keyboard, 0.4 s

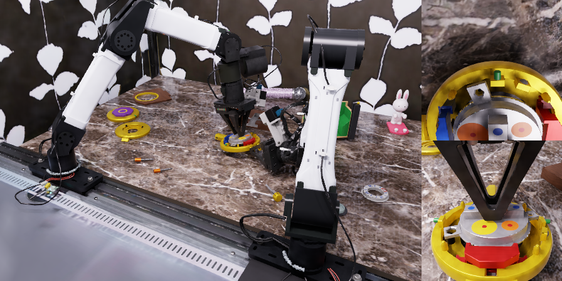R 121 490 849, -63 30 72, 76 0 65, 35. L 72 467 906, 16 98 -13, 65 -20 -73, 12. Camera 527, -1 48 88, 100 1 0

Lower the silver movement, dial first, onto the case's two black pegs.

R> x15 L> f5 s1 k1 j1 x12
